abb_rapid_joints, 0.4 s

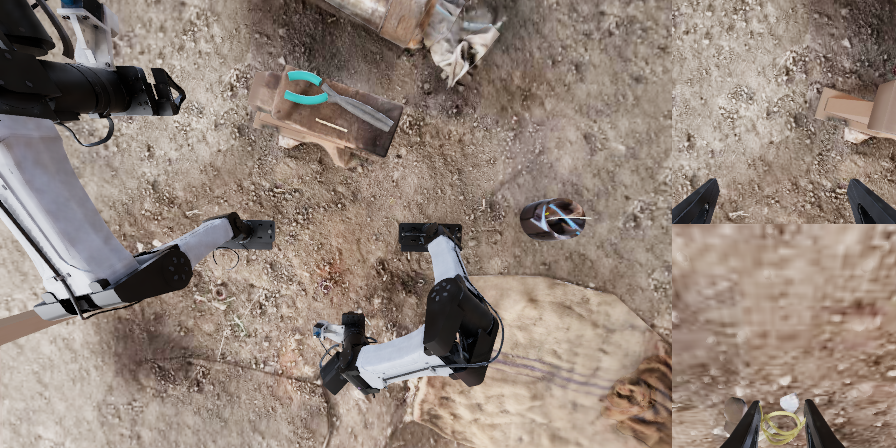R joints 138 117 81 -54 -1 47, -280 -51 21, -2 -1 -100, 100 1 -2, 33. L joints 14 75 93 -81 6 12, 272 350 304, 45 1 -89, 2 -100 0, 94. Camera 47 7 718, -3 0 -100, 2 -100 0
T_ROB_R: MoveAbsJ [137.7,116.9,81.2,-54.0,-1.1,47.2], vmax, fine, tool0;
T_ROB_R: g_MoveTo 33.3;
T_ROB_L: MoveAbsJ [14.1,74.9,92.9,-81.4,6.2,11.6], vmax, fine, tool0;
T_ROB_L: g_MoveTo 94.3;

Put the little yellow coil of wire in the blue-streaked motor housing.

T_ROB_R: MoveAbsJ [136.6,110.8,81.9,-59.0,-0.8,45.6], vmax, fine, tool0;
T_ROB_R: g_MoveTo 0.0;
T_ROB_L: g_MoveTo 94.6;
